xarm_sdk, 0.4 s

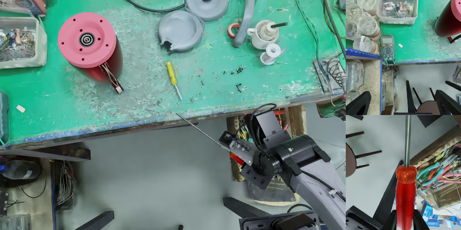R 175 -249 63, -5 4 -100, 74 -67 -6, 23. L 273 358 320, 49 2 -87, 1 -100 -2, 92. Camera 183 -41 801, 20 -2 -98, -11 -99 0
right.set_servo_cartesian([175.0, -248.7, 62.5, -176.5, 0.4, 48.0])
right.set_gripper_position(213)
left.set_servo_cartesian([273.1, 357.7, 320.2, -178.7, -29.2, -0.2])
left.set_gripper_position(850)

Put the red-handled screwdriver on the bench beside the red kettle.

right.set_servo_cartesian([198.3, -105.8, 72.1, -163.3, -0.8, 43.0])
right.set_gripper_position(0)
